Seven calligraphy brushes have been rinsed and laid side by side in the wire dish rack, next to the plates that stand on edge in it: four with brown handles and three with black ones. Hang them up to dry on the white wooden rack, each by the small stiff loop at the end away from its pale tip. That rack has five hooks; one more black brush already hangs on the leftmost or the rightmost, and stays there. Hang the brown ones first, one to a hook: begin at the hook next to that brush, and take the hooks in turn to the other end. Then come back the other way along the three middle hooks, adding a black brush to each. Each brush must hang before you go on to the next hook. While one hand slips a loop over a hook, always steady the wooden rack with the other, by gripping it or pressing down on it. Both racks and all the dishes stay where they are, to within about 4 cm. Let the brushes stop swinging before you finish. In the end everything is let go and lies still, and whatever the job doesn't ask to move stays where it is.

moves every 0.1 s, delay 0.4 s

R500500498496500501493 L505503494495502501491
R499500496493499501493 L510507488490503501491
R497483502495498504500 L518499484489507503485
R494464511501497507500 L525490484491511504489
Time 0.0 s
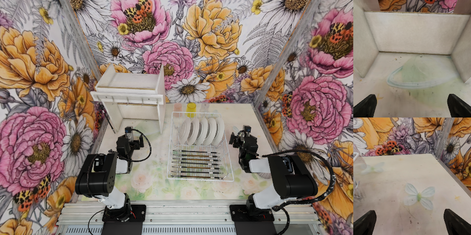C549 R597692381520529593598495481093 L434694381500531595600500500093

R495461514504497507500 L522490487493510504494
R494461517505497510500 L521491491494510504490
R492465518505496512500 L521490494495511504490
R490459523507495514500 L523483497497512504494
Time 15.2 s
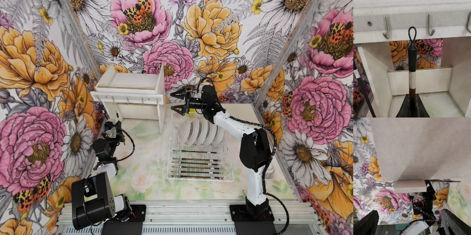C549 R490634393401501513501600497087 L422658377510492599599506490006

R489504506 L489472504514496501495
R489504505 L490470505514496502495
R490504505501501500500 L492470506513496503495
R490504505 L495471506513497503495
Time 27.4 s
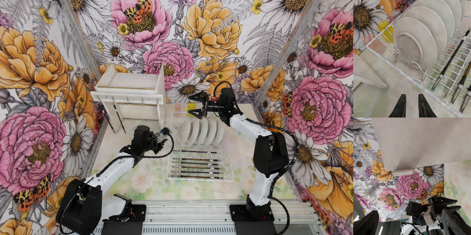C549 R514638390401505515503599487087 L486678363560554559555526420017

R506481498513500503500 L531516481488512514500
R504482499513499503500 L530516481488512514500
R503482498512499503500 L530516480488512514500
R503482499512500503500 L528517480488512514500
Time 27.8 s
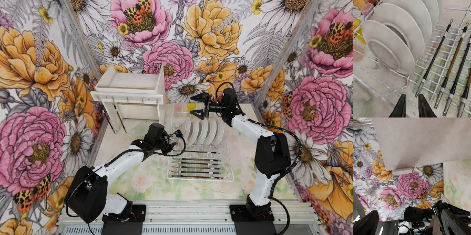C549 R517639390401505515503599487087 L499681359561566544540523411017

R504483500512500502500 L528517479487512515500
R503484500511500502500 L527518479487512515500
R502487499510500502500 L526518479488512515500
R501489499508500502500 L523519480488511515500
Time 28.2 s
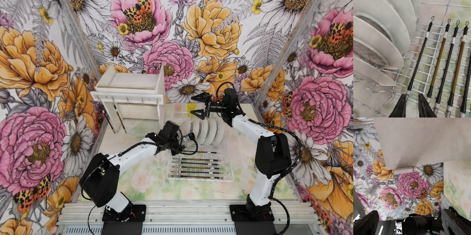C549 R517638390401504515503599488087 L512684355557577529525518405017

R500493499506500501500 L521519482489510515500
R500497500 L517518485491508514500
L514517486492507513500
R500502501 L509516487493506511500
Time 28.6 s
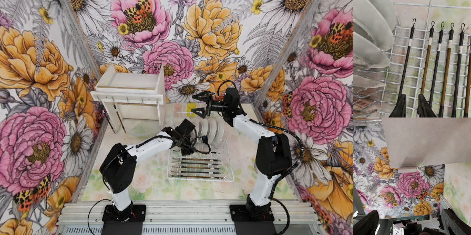C549 R518635390401502515501600494087 L525688351550585515511511401017

R500502501 L507515489493505510500
R500502501 L504515490494504510500
R500502501 L503514490495503509500
R500502501 L501513490495503508500
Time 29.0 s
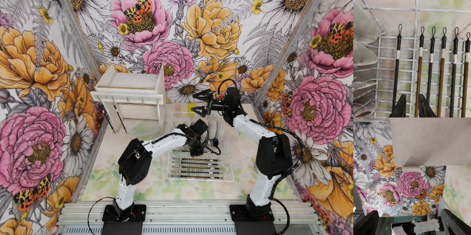C549 R518634389401500515500600499087 L534692349543590506501506400017

R500502501 L499512490495502508500
R500502501 L498511492496502508500
R500502501 L497512493496502507500
R500502501 L496512492496501507500
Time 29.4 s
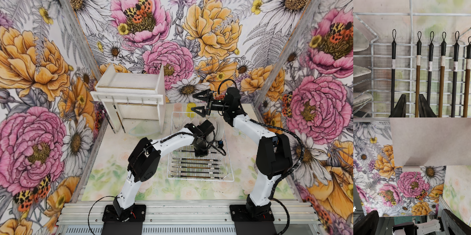C549 R518634389401500515500600499087 L539695348538593502497503400017

R500502501 L496513492496501507500
L497513492497501507500
L498512493497501507500
L496510493497501506500
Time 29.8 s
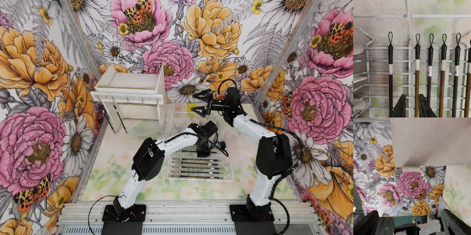C549 R518634389401500515500600499087 L541697348534594500496502400017

L494507493497501505500
L492506493497500505500
L492505493497500504500
L492505493497500504500
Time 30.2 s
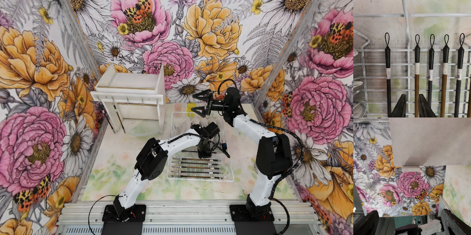C549 R518634389401501515501600499087 L543700348532595500495502400017

L493505493497500504500
L493505493497501504500
L495504494498500503500
L497503497
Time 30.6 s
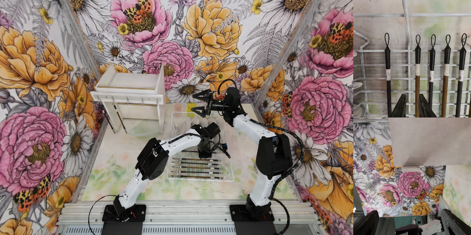C549 R518634389401501515501600499087 L543700348531595500495502400017

L498502499
L499502500
L499502500
hold
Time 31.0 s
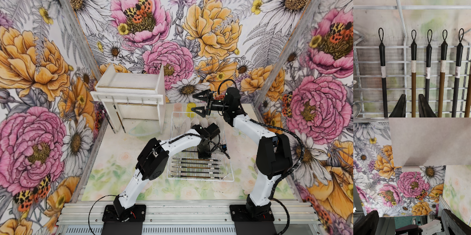C549 R518634389401501515501600499087 L541701346528596498494500400017

hold
hold
hold
hold
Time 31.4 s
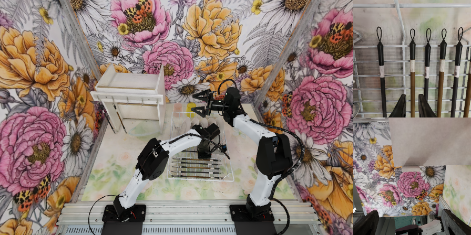C549 R518634389401501515501600499087 L541701346528596498494500400017

hold
L500506500499500502500
L500511500500500503500
L501513500500500504500
L502510500500500503500
L503506500
L504503501501500501500
L505502501501500501500
L505503501
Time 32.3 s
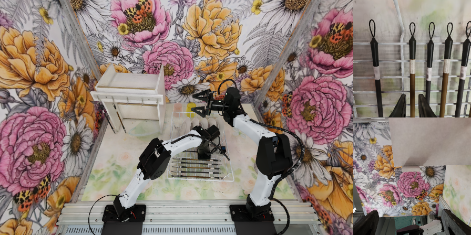C549 R518634389401501515501600499087 L540705346524597497494498400017

L506503502501500501500
L506501502
L506502502501499501500
L504503501
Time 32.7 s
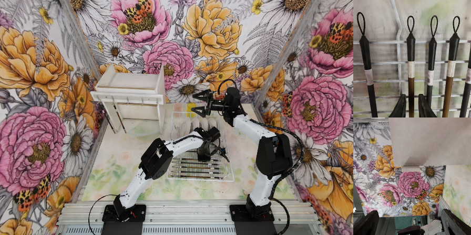C549 R518634389401501515501600499087 L540708346521598497494498400017

L503501502
L502499502
L501498502
L501498502
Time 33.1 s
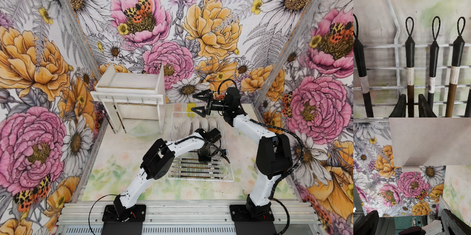C549 R518634389401501515501600499087 L541710345520598497494498400017

L501498502
L501498502
L501497502
L500497501
L500497500
L500497500
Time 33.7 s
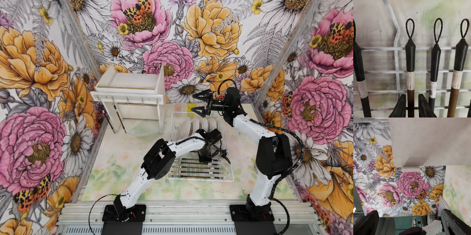C549 R518634389401501515501600498087 L542711346520598497494498400017

L500498500
L501498500
L501498500
L501498500
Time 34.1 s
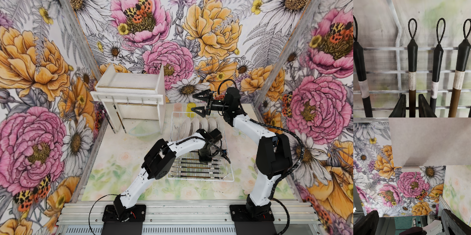C549 R518634389401501515501600498087 L542711346519598497495498400017

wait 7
L501499500500500500483
L501499500500500500483
L500499500500500500495
L499501499500500500495
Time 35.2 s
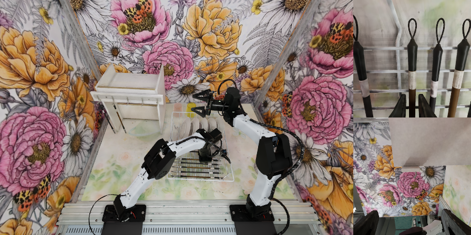C549 R518634389401501515501600498087 L542711346519598497495498400017

L498502499500500501495
L500493500501500499495
L502485501502500497495
L502470501504500494495
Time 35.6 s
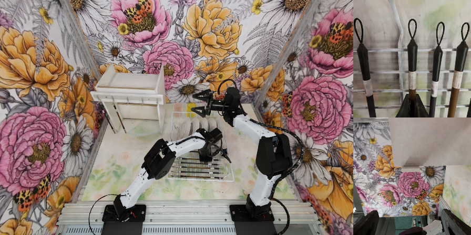C549 R518634389401501515501600498087 L542710346520598498495499400006

L503455502507500491495
L503450502507500490495
L501444502509499488495
L499446502509498488495
L497448502510497488495
L499459503508497491495
L499457507510494490495
L499455510512492489495
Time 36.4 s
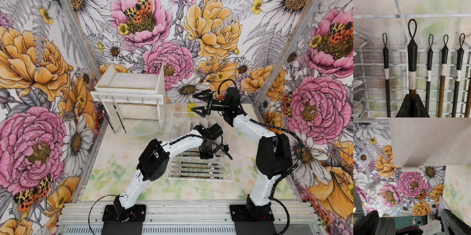C549 R518634389401501515501600498087 L543697347528596503495505400007

L499454510513491488495
L499447514515489485495
L500445517517487483495
L501457515514489486495
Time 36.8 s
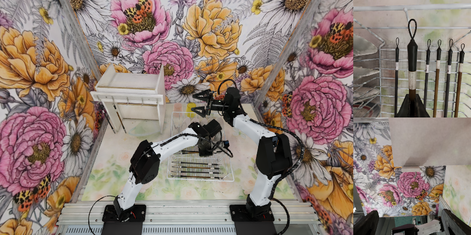C549 R518634389401501515501600498087 L542686347535593511499512401007

L497458518515488485495
L494457520517486484495
L485456522518484482495
L481450524520483480495
